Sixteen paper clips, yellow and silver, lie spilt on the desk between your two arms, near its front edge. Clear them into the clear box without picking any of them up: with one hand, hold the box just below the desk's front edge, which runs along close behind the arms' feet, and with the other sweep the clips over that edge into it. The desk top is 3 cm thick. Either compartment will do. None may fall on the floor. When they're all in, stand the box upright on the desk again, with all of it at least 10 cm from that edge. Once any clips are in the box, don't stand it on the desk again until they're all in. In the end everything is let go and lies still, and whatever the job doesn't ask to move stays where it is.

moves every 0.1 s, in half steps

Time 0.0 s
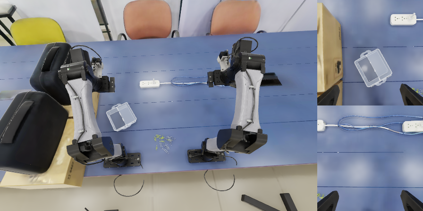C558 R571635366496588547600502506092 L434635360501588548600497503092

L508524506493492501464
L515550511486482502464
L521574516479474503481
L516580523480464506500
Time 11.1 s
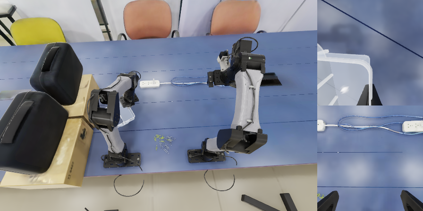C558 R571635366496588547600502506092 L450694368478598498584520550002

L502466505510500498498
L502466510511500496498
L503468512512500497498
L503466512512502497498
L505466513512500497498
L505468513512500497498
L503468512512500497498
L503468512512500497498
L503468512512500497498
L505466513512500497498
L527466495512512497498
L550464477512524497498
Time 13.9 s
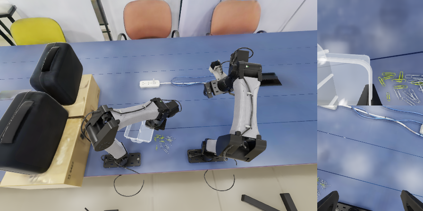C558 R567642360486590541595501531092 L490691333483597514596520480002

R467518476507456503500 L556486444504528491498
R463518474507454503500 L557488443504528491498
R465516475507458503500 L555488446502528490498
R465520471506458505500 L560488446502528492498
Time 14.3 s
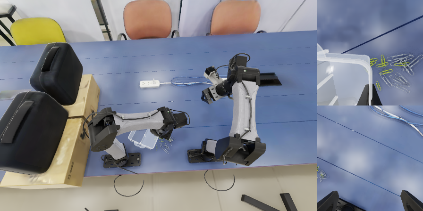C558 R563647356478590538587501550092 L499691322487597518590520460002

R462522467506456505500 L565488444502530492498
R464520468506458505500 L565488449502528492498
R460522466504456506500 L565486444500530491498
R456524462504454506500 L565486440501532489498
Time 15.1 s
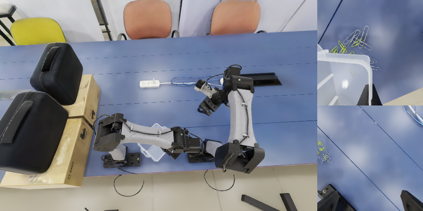C558 R556656348467590528564500577092 L511691301493597522570520431002

R449524457501458507500 L535486428498532490498
R449526452501458507500 L528488425498532490498
R449528452500460509500 L522488422498532490498
R448530450500460509500 L517490415498534490498
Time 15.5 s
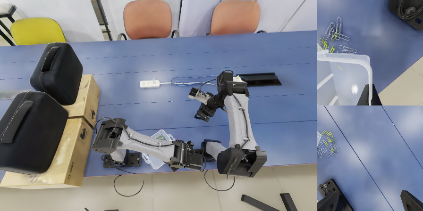C558 R550661342462590521548500588092 L512691290497597522556520420002

R446530451501458507500 L512490415495534491498
R447530452501460507500 L511490419495532491498
R446530451501460507500 L510492416495532491498
R445534448500462509500 L510492412495532491498
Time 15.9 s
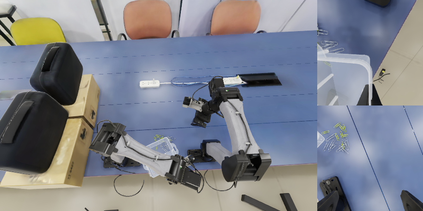C558 R544666337460591513532500595092 L511691279501597523542520412002

R446532449500464509500 L511492415495532491498
R448532450500466509500 L513492409493530490498
R447530452500468509500 L517490406493528490498
R446534449498468508500 L515490399492530490498
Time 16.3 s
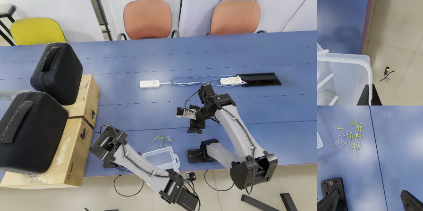C558 R535672329458590505509499600092 L509692264505597522522521405002

R462522463497480507500 L517490424492520490498
R466522464497484507500 L517488424492514490498
R464524464496484505500 L520488419491512491498
R460530457496478505500 L519488410491512491498
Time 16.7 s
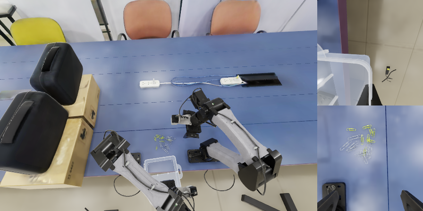C558 R529676324456590498495499600092 L509692254508597521512520403002

R467528463496482505500 L512490415493512492498
R474524470497488503500 L509490432492508494498
R477520474497490503500 L511490443494504495498
R480518477497492501500 L509488451494502495498
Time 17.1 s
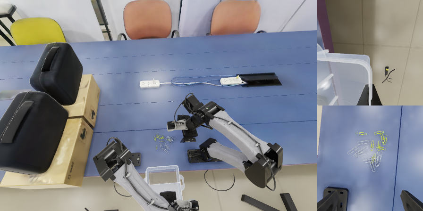C558 R525680319456590493484500599092 L510693244511597520506519402002

R485516480497494501500 L508488458493502497498
R489516482497496501500 L505488465495502497498
R492516483497496501500 L503488469
R492514483497496501500 L503488469
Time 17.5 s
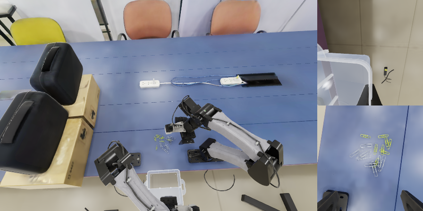C558 R522682318456589491480500598092 L510693240512597519505519402002

R492514483498496499500 L502488468496502498498
R492512483496496498500 L503488470
R497512488 L502488477
R500510491 L503488484
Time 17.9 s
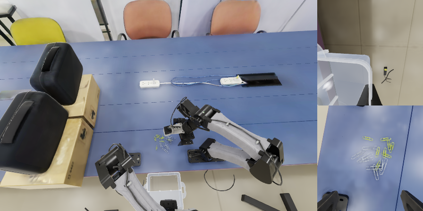C558 R521682316456589491477499597092 L510693238512597519504519402002

R503510493 L504488486
R504510491 L504488486
R504510491 L504488486
R504510491 L504488486
R504510491 L504488486
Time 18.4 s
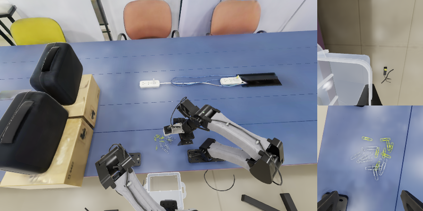C558 R521682317456589491477498597092 L510693238512597519504519402002

R504510491 L503490488
R504510491 L501496494
R504508491 L499498497
R501504494
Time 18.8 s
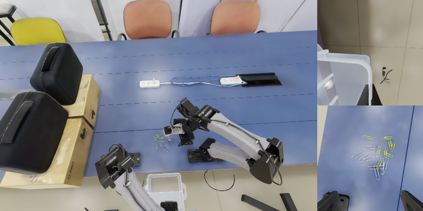C558 R521683316457590490478500598092 L511692237513598518504518402002

R500502496
R500500496
hold
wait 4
R480506519500502513500 L495528497
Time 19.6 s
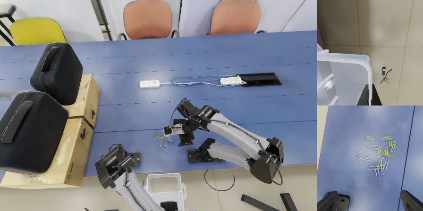C558 R521683316456589490478500598092 L511692236512598518504517402002

R459510541502504525500 L491554496
R453508545504504530500 L491562496
R439504556507502538500 L492578494
R430500562510500544500 L498582490495500496498
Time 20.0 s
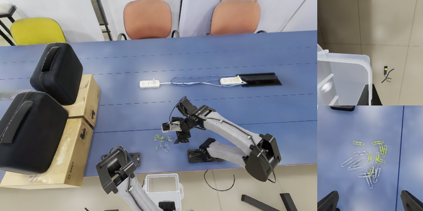C558 R516687322448585492484500599092 L508700237510597520504520402002

R430496560510500544500 L501576489494500495498
R426494565511500547500 L501580489494500495498
R421490572514502551500 L503582488492500494498
R427488568513502548500 L502576490494500495498
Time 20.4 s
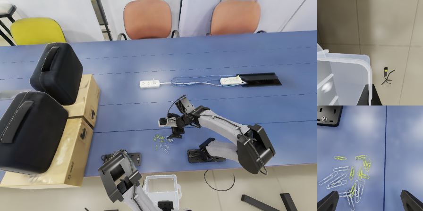C558 R508691330435576495487495599092 L507711237510597520503520402002

R424486571512504550500 L501578494494500495498
R421482576513506552500 L501578494494500493498
R427482572512506550500 L500572496494500493498
R433486570515506549500 L502554510494500495498
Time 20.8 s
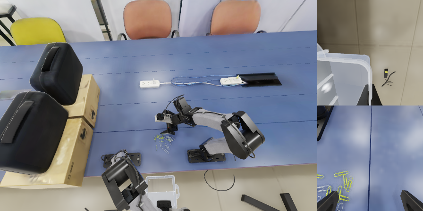C558 R500695338424565498491493599092 L505720238510597520503520402002

R436484567516504547500 L504534520494498495498
R443488562515504544500 L505522527494500495498
R451482554516504538500 L508514526494500495498
R464482541516502532500 L511506525494500493498
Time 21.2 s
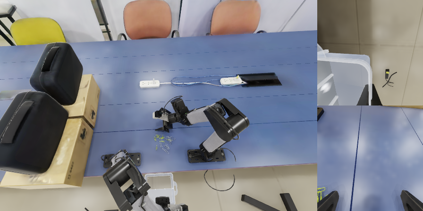C558 R492699345415552503497489599092 L504726242509597521504520402002

R475484530515500525500 L513498519493502492498
R483492518511498518500 L513494515493504492498
R490496513509498515500 L514488513493504492498
R491498509508498512500 L515486511491502491498
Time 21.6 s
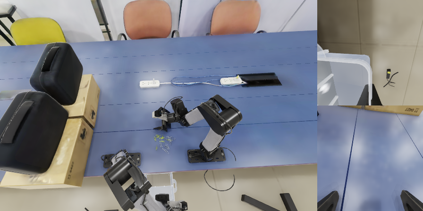C558 R491700348412548505499486599092 L503727244508597521504521402002

R492500507506498511500 L515484511491502491498
R494500508507496510500 L514486513493502492498
R494502508505496509500 L515486511493504492498
R495496506505496509500 L513486506493504492498
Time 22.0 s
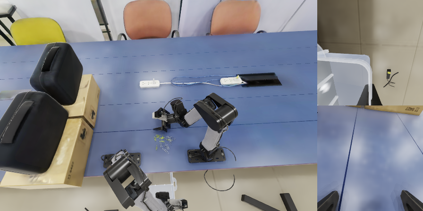C558 R490703348412547505499486599092 L503727246509597521504520402002

R495492506505498509500 L514486504493504492498
R497488507505498509500 L513486501493502492498
R497488505505498509500 L513486501493502492498
R498492504504498506500 L513486501493502492498
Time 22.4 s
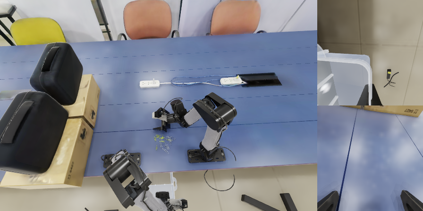C558 R490702348411546506499485599092 L503727246509597521504520402002

R498492504502498505500 L513486501493502492498
R498492504502498505500 L513486501493502492498
R498494504502498505500 L513486501493502492498
R498494504502498505500 L511488501493502492498
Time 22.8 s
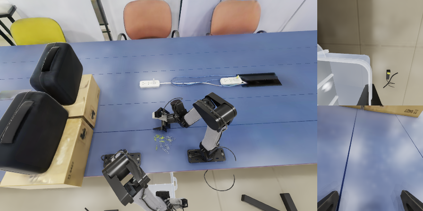C558 R490702348411546506499485599092 L504725246510598519504518402002

R498492504502498505500 L510494498496502494498
R498492504502498505500 L505500498
R498494504502498505500 L503502499
R498494504502498505500
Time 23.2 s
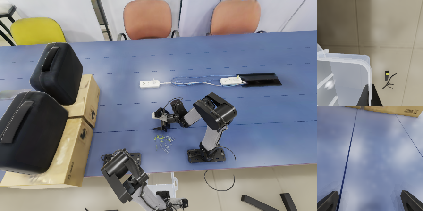C558 R490702348411546506499485599092 L505725246512598517504517401002

R498494504502498505500
R498494504502498505500
R498492504502498505500
R498494504
R498494504
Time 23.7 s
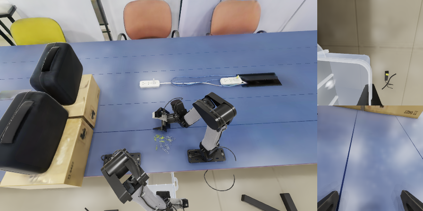C558 R490702348411545506498484599092 L505725246512598517504516401002

R499494502
R499496502
R499496502
R499496502
R501496503
R501496503
hold
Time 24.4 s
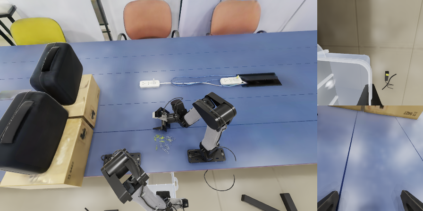C558 R490702349410544506498484599092 L505725246512598517504516401002

hold
hold
R502516501
R503536499501500498500
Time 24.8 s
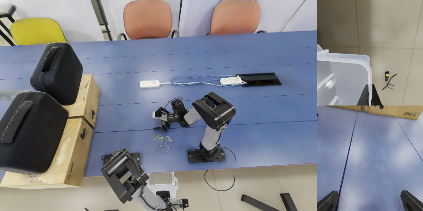C558 R490703349410544505498485599092 L505725246513598517504517401002

R498534481499492497500
R489516466501486498500
R486518443501480494500
R480518423502474492500
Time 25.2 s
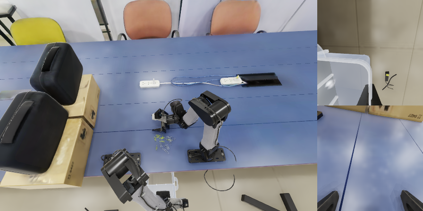C558 R487704345409541500493484598092 L505725246513598517504517401002

R480520409502470492500
R484520405500468491500
R490520403500470491500
R492520402501470489500
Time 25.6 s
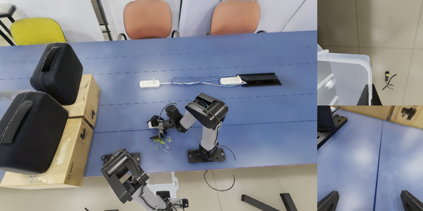C558 R482704332410540485477483596092 L505725246513598517504517401002

R498520400501472489500
R500520403501474487500
R505520408501476487500
R508520411503478488500
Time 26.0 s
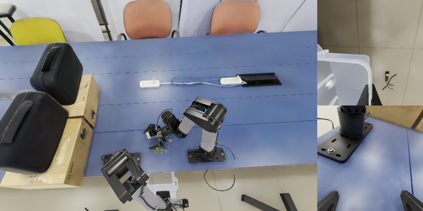C558 R480704317413540470461484591092 L505725246513598517504517401002

R511520413503478488500
R513520414505478489500
R516520417507480490500
R518518418507480490500
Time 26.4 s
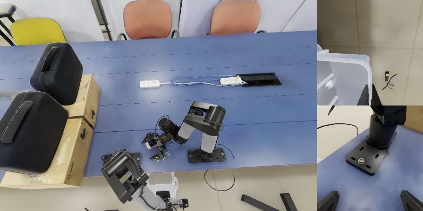C558 R480704302419540456447485584092 L505725246513598517504517401002

R523518420509480491500 L502500501
R525520421509480491500
R531518424509478491500 L509500500
R532518425510476493500 L517500501
